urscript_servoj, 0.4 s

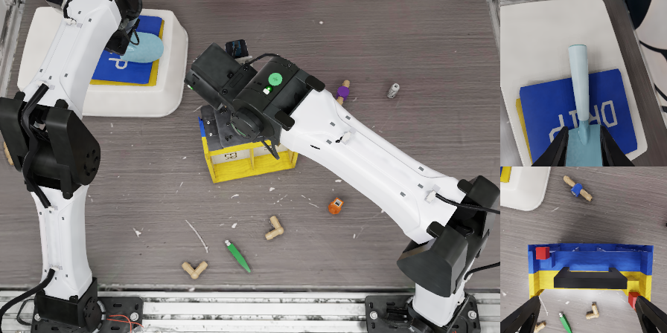R joints 52 112 113 -75 13 37, 293 5 203, 36 7 -93, 20 -98 0, 94. L joints -12 135 133 -72 -28 -82, 517 274 141, 33 42 -85, 93 -31 21, 34. Camera -8 -7 851, 33 1 -94, 0 -100 -2
servoj([0.8993, 1.9511, 1.9702, -1.3088, 0.2343, 0.6508]) # right
rq_move(0) # right
servoj([-0.2088, 2.3530, 2.3135, -1.2589, -0.4956, -1.4399]) # left
rq_move(161) # left

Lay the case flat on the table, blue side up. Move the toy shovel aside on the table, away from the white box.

servoj([0.8839, 1.9500, 1.8760, -1.1752, 0.2464, 0.6307]) # right
servoj([-0.1937, 2.4325, 2.3686, -1.2621, -0.4979, -1.5096]) # left
rq_move(164) # left
